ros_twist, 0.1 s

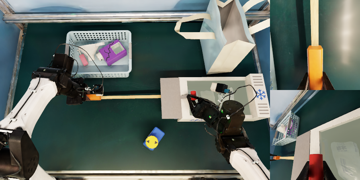R 342 -220 105, 74 44 -50, 0 -75 -66, 20. L 363 209 62, -1 -33 -94, -100 1 1, 22. Camera 150 -1 853, 29 1 -96, 0 -100 -1

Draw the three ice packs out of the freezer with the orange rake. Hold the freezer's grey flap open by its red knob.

right_twist: {linear: {x: 0.000, y: 0.000, z: 0.000}, angular: {x: 0.00, y: 0.00, z: 0.00}}
right_gripper: {position: 0.000}
left_twist: {linear: {x: -0.011, y: -0.073, z: -0.011}, angular: {x: -0.05, y: -0.02, z: 0.02}}
left_gripper: {position: 0.000}
